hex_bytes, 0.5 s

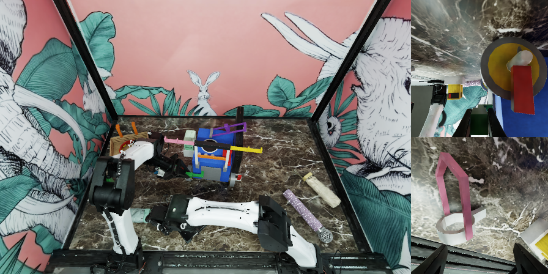R -17 801 242, 23 95 22, 75 -32 58, 76. L -75 794 443, 77 64 -9, 14 -2 99, 18. Camera 888, 0 77 63, 100 -1 0

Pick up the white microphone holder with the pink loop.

8048038047FE7FF80132A8008008008038067FCF4A
